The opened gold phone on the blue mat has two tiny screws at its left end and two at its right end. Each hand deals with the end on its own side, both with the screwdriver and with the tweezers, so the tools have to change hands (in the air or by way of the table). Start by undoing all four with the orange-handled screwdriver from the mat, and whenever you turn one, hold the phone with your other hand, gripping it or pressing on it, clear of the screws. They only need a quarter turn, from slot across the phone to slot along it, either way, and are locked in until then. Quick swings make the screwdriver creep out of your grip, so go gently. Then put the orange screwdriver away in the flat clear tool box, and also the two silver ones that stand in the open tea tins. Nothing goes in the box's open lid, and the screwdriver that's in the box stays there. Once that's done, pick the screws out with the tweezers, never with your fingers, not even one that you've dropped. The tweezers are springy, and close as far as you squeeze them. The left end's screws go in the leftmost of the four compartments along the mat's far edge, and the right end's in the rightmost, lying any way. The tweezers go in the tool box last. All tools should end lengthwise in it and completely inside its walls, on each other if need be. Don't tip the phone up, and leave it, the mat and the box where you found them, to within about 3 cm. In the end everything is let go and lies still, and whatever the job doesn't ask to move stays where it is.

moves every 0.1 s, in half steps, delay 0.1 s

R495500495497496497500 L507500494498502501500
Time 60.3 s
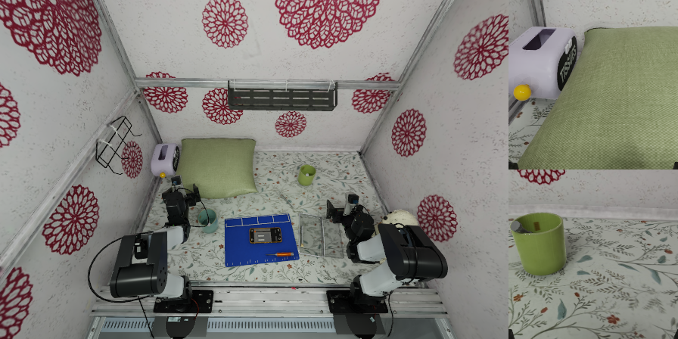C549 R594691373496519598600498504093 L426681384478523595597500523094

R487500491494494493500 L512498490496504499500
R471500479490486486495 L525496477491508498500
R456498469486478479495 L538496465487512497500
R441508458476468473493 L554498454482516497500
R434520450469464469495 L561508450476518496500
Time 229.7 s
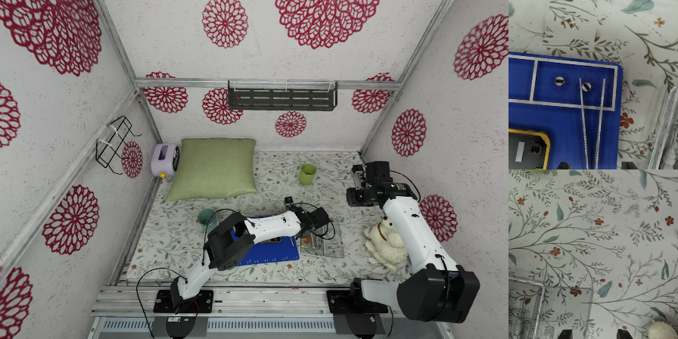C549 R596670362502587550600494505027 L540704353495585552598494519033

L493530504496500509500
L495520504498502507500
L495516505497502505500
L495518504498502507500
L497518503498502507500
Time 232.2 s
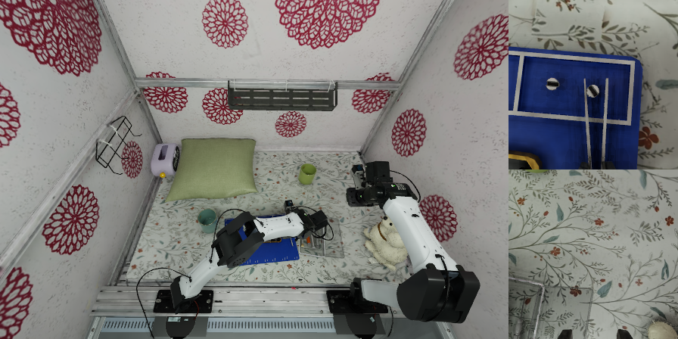C549 R596670362502587550600494505027 L539714354489587549598501519009

hold
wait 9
L502484499499500496500
L504468501502500493500
L506458500504500491500
L509446502505500488500
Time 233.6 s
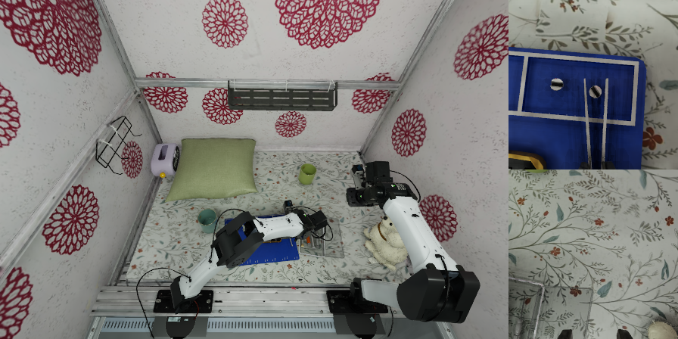C549 R596670362502587550600494505027 L538714354489586549598502519009

L514438504506500484500
L516436506507500481500
L516442506506500484500
L519450507506500484500
L511454501504504486500
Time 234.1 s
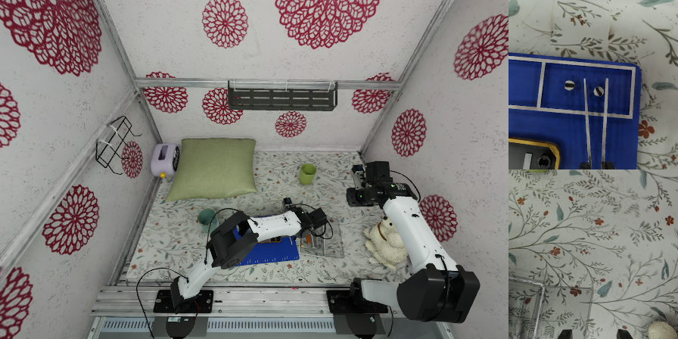C549 R596670362502587550600494505027 L538708354491586550598499519009

L502452493505506488500
L485438477503516489500
L478426465503524489500
L470416450503532487500
L470410444504536486500
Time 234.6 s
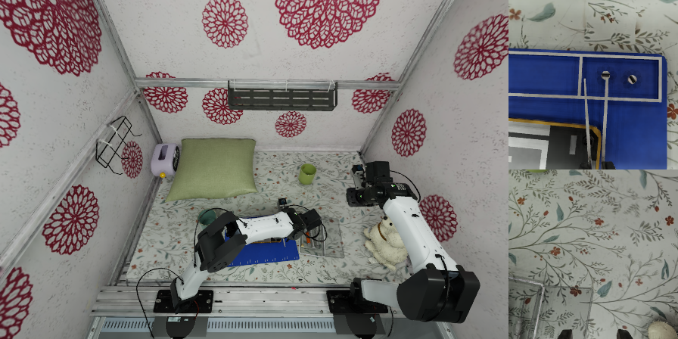C549 R596670362502587550600494505027 L529702349492586550599502513009

L469410440503540487500
L470414436503542487500
L467418434501544489500
L460420432500544492500
L461428436500542494500
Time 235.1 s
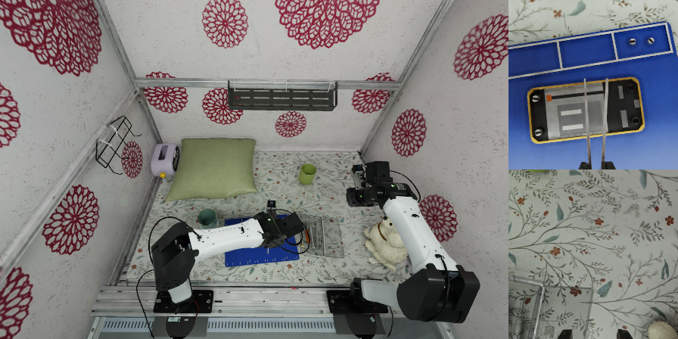C549 R596670362502587550600494505027 L516687336505586550600500491009

L461438440499542496500
L476458457499534496500
L476484473498536499500
L476504488498540499500
L477528508497544497500
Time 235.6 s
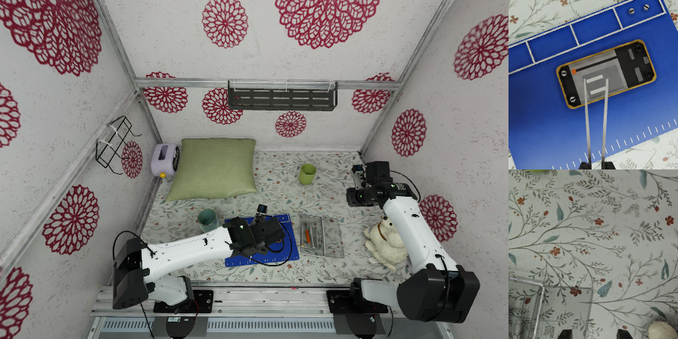C549 R596670362502587550600494505027 L504680327513587547595502470009

L488536530500544492500
L510530537503542487500
L522532542504544484500
L526530547507546481500
L524526549509544479500
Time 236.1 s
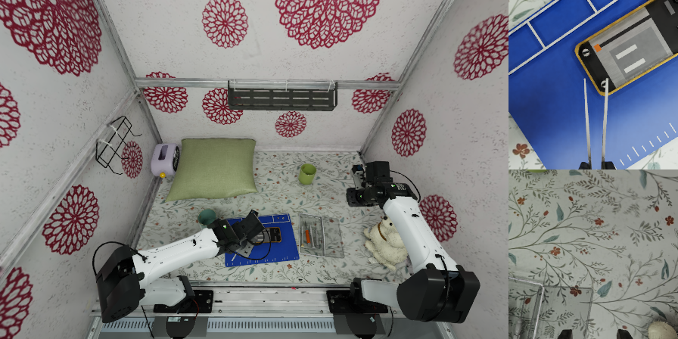C549 R596670362502587550600494505027 L493694329515592538588506452009

L526522549509544479500
L532514549511542478500
L536512548513538480500
L535510542512534482500
L535506538512528482500
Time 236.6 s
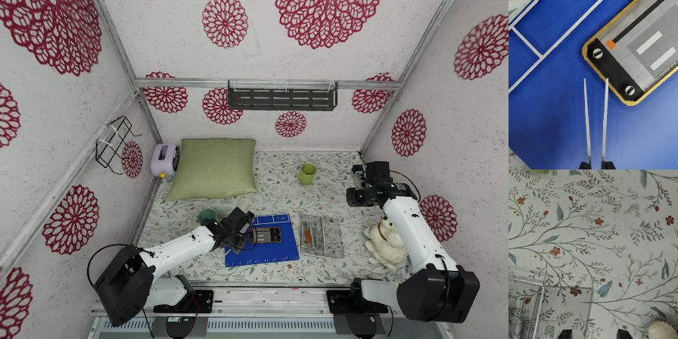C549 R596670362502587550600494505027 L489704334522592532578503437009

L535500536512522482500
L536496533512518482500
L534496532510516485500
L532494533510514485500
L531492531510512485500
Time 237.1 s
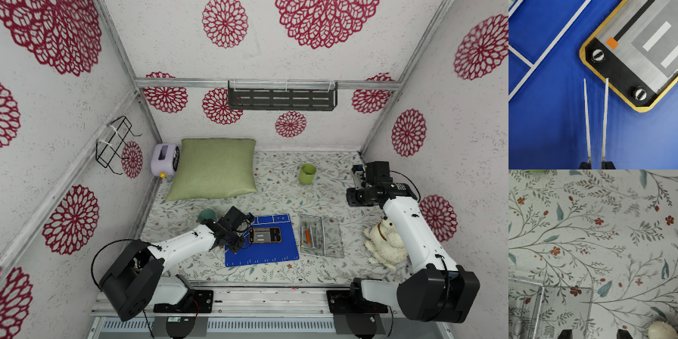C549 R596670362502587550600494505027 L488709336526592529571502430009

L531494529510510485500
L532494526510508485500
L532490524510506485500
L534484526510504485500
L534480526510504485500
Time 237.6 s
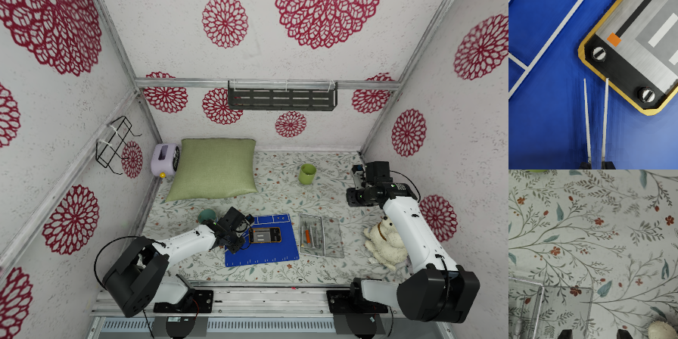C549 R596670362502587550600494505027 L488711337527592529569503428009

L534480526508504485500
L532480524508504485500
L532480524508504485500
L529478523508504485500
L522480521507502490500
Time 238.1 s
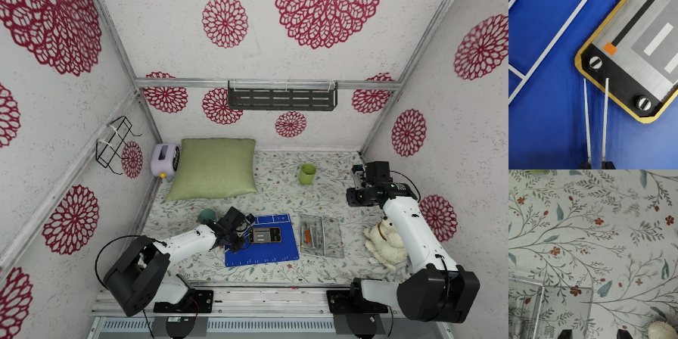C549 R596670362502587550600494505027 L489711338530591529568501427009

L517484516506502492500
L511488511505500495500
L506492507
L501496504
hold
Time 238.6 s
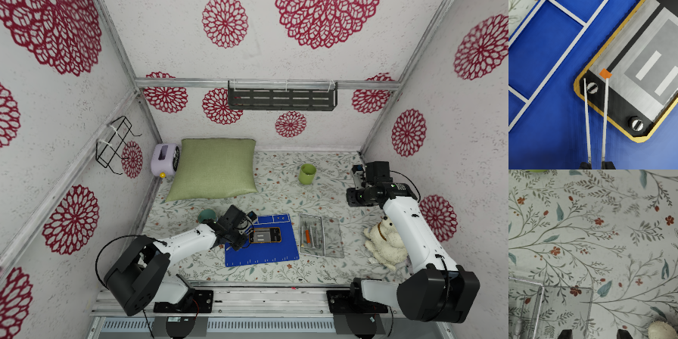C549 R596670362502587550600494505027 L492709340534589532568501426009

hold
hold
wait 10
L498506499497500503500
L498510499
L498516499495500505500
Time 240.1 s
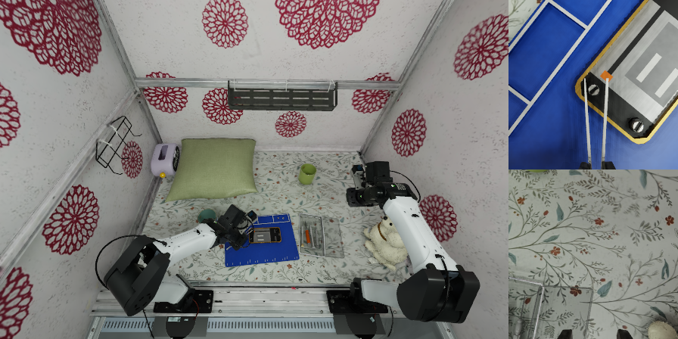C549 R596670362502587550600494505027 L492709340534589532568501426009

L498518501493500506500
L500518500493500506500
L501516502495500505500
L500514500495500504500
L498510501
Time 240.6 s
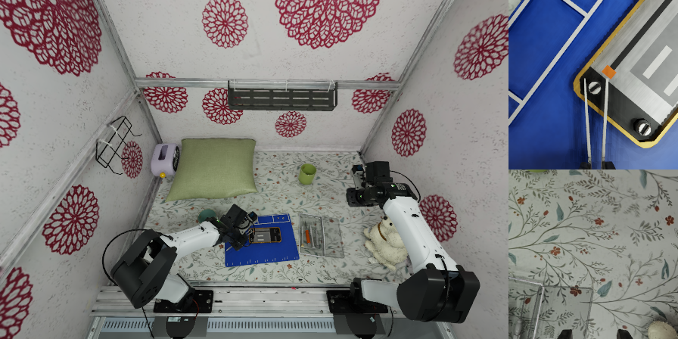C549 R596670362502587550600494505027 L492712340531591528568500427009

L500506500
hold
hold
hold
hold
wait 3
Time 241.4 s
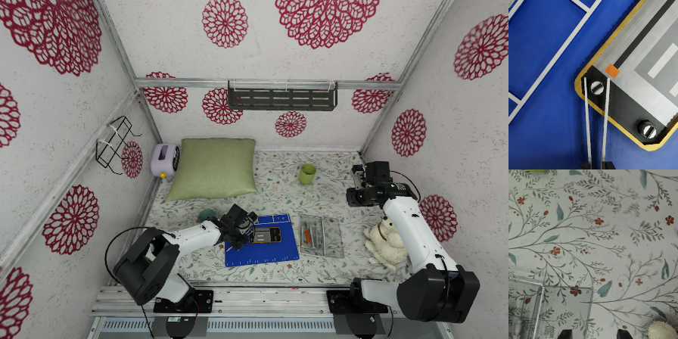C549 R596670362502587550600494505027 L492713340530591527568499427009

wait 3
L499502498
L499504498
L499504498
L499504498
L499504498499500502495
L499504498499500502495
L498504499501500502495
L496504499501500502495
L496504499501500502495
